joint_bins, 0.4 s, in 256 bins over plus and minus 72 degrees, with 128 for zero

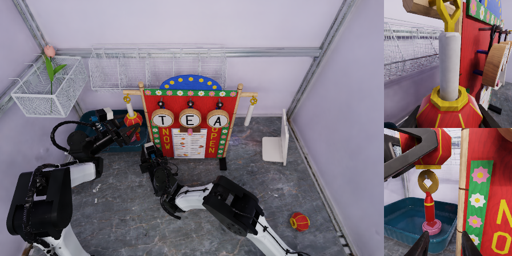R joints 58 140 86 65 35 -7, 420 162 178, 92 35 17, 36 -93 0, 35. L joints 6 107 55 71 58 -17, 463 210 278, 59 -79 18, -80 -60 1, 60. Camera -57 18 817, 66 -4 -75, -3 -100 2

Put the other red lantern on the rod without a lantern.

128 128 128 128 128 128 102 128 128 128 128 128 128 131
